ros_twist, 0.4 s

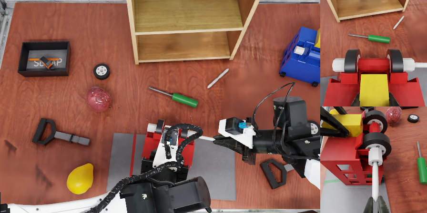R 224 -128 125, 17 84 -52, 98 -20 -1, 7. L 194 -1 146, 78 -15 -60, -18 -98 0, 30. Camera 22 22 855, 37 0 -93, 0 -100 0

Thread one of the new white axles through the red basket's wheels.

right_twist: {linear: {x: 0.028, y: 0.074, z: 0.014}, angular: {x: 0.03, y: -0.02, z: -0.04}}
right_gripper: {position: 0.001}
left_twist: {linear: {x: -0.002, y: -0.010, z: 0.003}, angular: {x: -0.06, y: 0.02, z: -0.02}}
left_gripper: {position: 0.000}
